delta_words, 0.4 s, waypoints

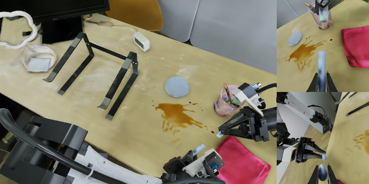R 219 535 174, -96 22 -15, 5 71 70, 13. L 132 594 115, 45 53 71, 67 33 -67, 13. Camera 695, -4 87 49, 100 4 0

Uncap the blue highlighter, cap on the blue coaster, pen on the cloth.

R right 8 up 10 away 2 tipaway 1 tipleft 1 close 13 L left 9 near 9 tipaway 1 tipright 2 close 13
